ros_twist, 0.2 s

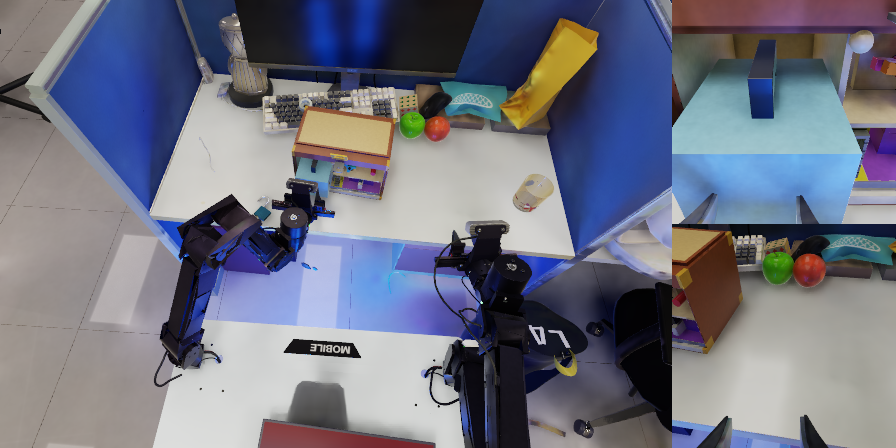R 264 -295 197, 93 12 -33, 13 -99 -2, 31. L 447 70 63, 98 -12 -18, -12 -99 1, 40. Camera -118 -21 908, 48 1 -88, 6 -100 2

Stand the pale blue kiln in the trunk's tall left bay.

right_twist: {linear: {x: 0.000, y: 0.000, z: 0.000}, angular: {x: 0.00, y: 0.00, z: 0.00}}
right_gripper: {position: 0.032}
left_twist: {linear: {x: 0.083, y: -0.012, z: 0.005}, angular: {x: 0.00, y: 0.00, z: 0.00}}
left_gripper: {position: 0.040}
